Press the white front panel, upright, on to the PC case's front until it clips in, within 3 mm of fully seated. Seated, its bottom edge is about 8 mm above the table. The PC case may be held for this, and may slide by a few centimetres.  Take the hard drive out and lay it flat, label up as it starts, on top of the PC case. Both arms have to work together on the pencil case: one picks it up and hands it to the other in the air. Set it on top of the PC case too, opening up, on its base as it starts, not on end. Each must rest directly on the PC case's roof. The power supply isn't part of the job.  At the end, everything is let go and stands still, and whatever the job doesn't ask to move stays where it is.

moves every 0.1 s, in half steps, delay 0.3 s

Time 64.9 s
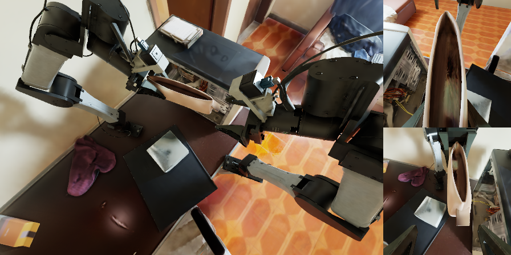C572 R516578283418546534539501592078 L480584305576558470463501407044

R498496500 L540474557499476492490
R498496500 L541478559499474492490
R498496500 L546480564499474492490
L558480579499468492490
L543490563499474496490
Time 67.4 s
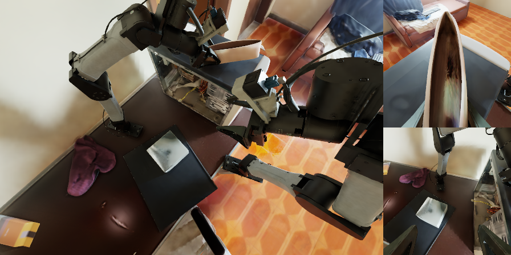C572 R516577283419547535541503591078 L519592342583554511513500401044

L489492520502494500490
L489488520502494498490
L489488520502494498490
L488490518502494498490
L490490516
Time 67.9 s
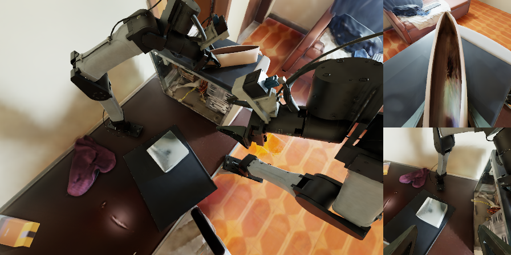C572 R516577283419547535541503591078 L520595342582556512514500401044

L491490509
L492490503
L494490499
L498494498
hold
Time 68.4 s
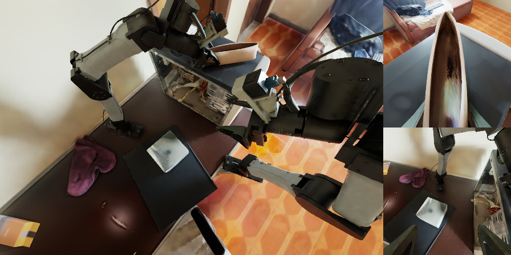C572 R516577283419547535541503591078 L519595345582555514516500401044

hold
hold
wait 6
L502502500500500500530
L502502500500500500530
L502504500498500500524
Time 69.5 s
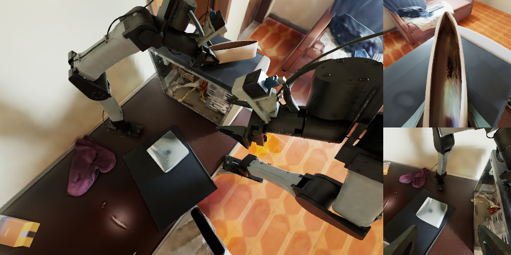C572 R516577283419547535541503591078 L518593344583555514517501401044

hold
hold
hold
L486488498
L471474496
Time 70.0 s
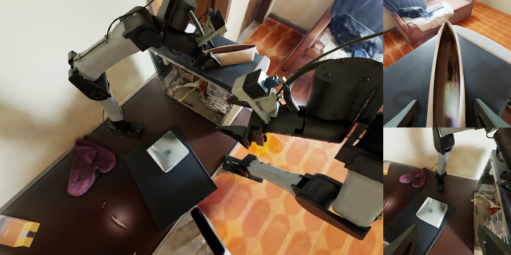C572 R516577283419547535541503591078 L518593344583554514517500401072

L446456491
L430432492503500493500
L420428489505500489500
L424434489504500487500
L434456487503502492500
L458492490
L473512492497504507500
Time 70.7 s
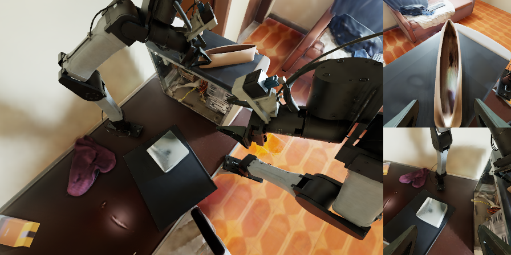C572 R516577283419547535541503591078 L506584343584552516519501402072

L477520493497506508500
L475514493499506506500
L473504492
L472500490
L474502490
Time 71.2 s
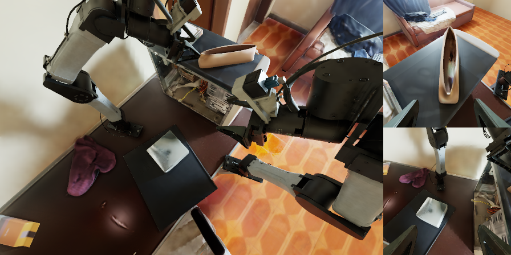C572 R516577283419547535541503591078 L500581343584551517520500402072

L479506491501504504500
L479508491
L483510492499504504500
L487510494499504504500
L493512495499504504500
